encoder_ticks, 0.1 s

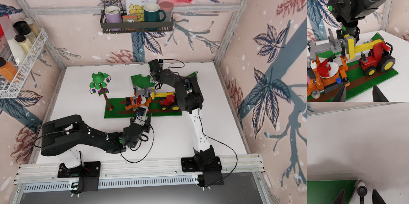R joints 24 136 104 -21 21 26, 563 -125 49, 65 -10 -75, -18 -98 -2, 37. L joints -74 96 32 51 -47 -10, 231 -38 154, 89 -42 -16, -43 -90 -1, 37. Camera -193 -48 893, 55 -3 -83, -4 -100 0
2316,3590,3228,1807,2291,2348,37,1209,3140,2414,2623,1509,1937,37

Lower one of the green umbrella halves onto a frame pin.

2311,3608,3242,1806,2294,2347,36,1209,3140,2414,2623,1509,1937,37
